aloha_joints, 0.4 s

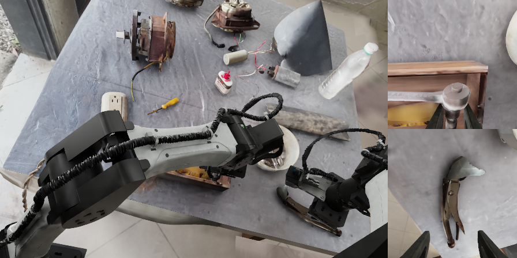R joints -33 88 57 -55 -1 -102, 225 -376 74, 7 -3 -100, 93 -37 7, 58. L joints -56 122 95 -50 -11 -53, 285 -132 59, 27 -8 -96, -4 -100 7, 25. Camera -3 3 717, 49 -7 -87, 16 -97 17
[-0.973, 2.132, 1.665, -0.880, -0.186, -0.917, 0.26, -0.581, 1.529, 0.995, -0.964, -0.014, -1.773, 0.62]

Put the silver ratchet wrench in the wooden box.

[-0.942, 2.186, 1.694, -0.882, -0.105, -0.900, 0.00, -0.581, 1.529, 0.995, -0.964, -0.014, -1.771, 0.62]
